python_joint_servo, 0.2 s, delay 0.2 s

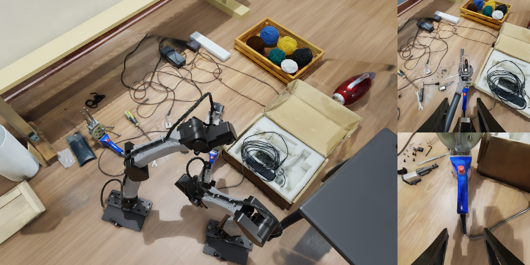R joints 68 67 28 -31 40 62, 181 -71 72, 70 0 -72, -2 -100 -2, 53. L joints -63 110 134 -89 -43 -54, 284 -67 350, 75 4 -66, 4 -100 -2, 42. Camera -264 -190 1260, 48 16 -86, 29 -96 -1
right.servo_j([1.189, 1.177, 0.491, -0.538, 0.705, 1.084])
right.gripper.move(0.053)
left.servo_j([-1.095, 1.924, 2.342, -1.551, -0.757, -0.945])
left.gripper.move(0.042)

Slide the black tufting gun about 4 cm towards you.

right.servo_j([1.035, 1.270, 0.462, -0.298, 0.640, 0.903])
